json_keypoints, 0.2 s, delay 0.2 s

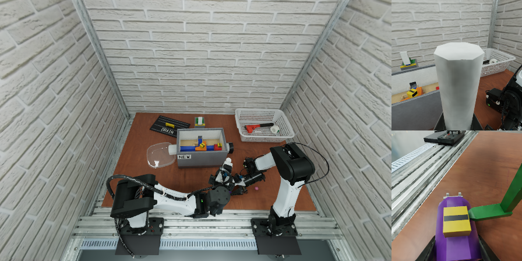R 166 -115 23, -31 86 -40, 94 34 0, 45. L 193 -70 234, 94 -33 -4, -33 -94 -4, 20. Camera -140 71 865, 65 -1 -76, 0 -100 2
{"right": {"points": [203.6, -218.5, 71.2, 135.4, -126.1, 23.5, 197.0, -103.9, 23.3]}, "left": {"points": [80.0, -30.2, 239.3, 186.4, -88.9, 233.3, 199.7, -51.2, 235.0]}}

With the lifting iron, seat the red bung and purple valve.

{"right": {"points": [203.3, -218.6, 71.2, 138.0, -125.1, 23.5, 193.8, -105.1, 23.3]}, "left": {"points": [63.9, -37.4, 236.1, 168.5, -97.4, 229.4, 179.1, -73.2, 230.3]}}
